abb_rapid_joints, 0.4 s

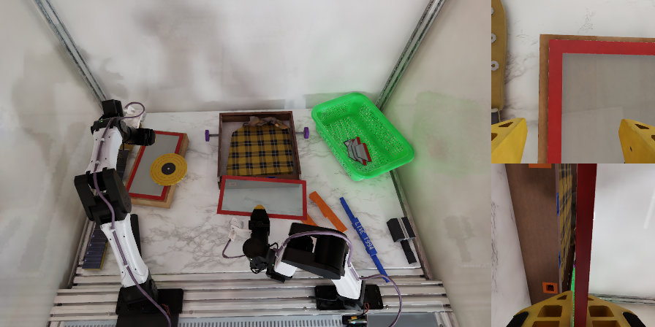R joints 71 117 31 73 72 -79, 269 -40 91, 100 -5 -7, 7 3 100, 2. L joints 14 131 117 -48 14 18, 555 391 119, 51 -13 -85, -15 -99 5, 60. Camera -104 1 986, 52 0 -85, -2 -100 -1
T_ROB_R: MoveAbsJ [70.8,117.2,31.4,73.0,71.7,-79.1], vmax, fine, tool0;
T_ROB_R: g_MoveTo 1.9;
T_ROB_L: MoveAbsJ [14.0,130.5,117.1,-47.5,13.7,17.8], vmax, fine, tool0;
T_ROB_L: g_MoveTo 59.9;

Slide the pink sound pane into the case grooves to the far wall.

T_ROB_R: MoveAbsJ [69.0,119.7,28.8,82.9,64.1,-82.5], vmax, fine, tool0;
T_ROB_R: g_MoveTo 0.5;
T_ROB_L: g_MoveTo 60.3;
